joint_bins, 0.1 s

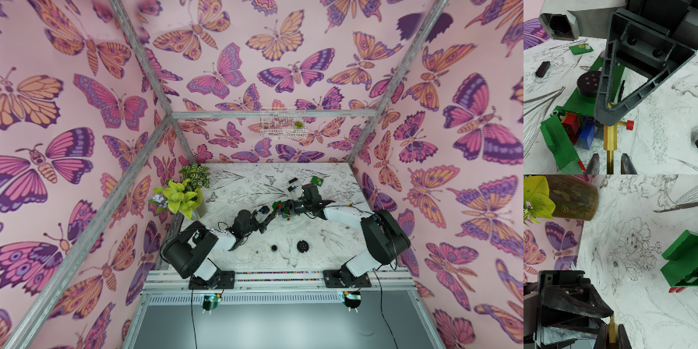R joints 27 92 48 2 -50 37, 279 -14 137, 6 90 -44, 26 -44 -86, 10. L joints -38 87 19 52 21 6, 258 24 124, 48 -84 -26, -87 -50 0, 17. Camera -114 77 889, 65 0 -76, -1 -100 0

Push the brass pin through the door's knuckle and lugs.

128 128 128 128 128 128 0 131 122 125 125 131 129 48
